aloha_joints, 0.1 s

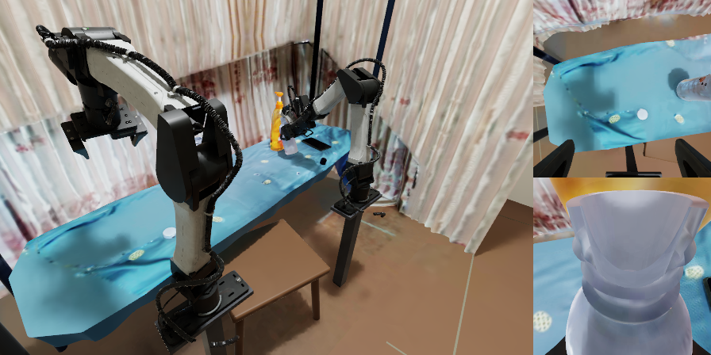R joints -12 99 55 3 -2 -6, 455 -400 547, 74 -12 -66, -11 -99 5, 61. L joints 13 77 99 -83 7 11, 279 353 771, 51 -1 -86, 0 -100 1, 94. Camera -357 444 1017, 64 -57 -52, -66 -75 0
[0.228, 1.336, 1.733, -1.448, 0.120, 0.187, 1.00, -0.205, 1.733, 0.967, 0.051, -0.040, -0.109, 0.65]

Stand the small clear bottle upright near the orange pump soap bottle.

[0.228, 1.336, 1.733, -1.448, 0.120, 0.187, 1.00, -0.206, 1.722, 0.965, 0.061, -0.043, -0.107, 0.22]
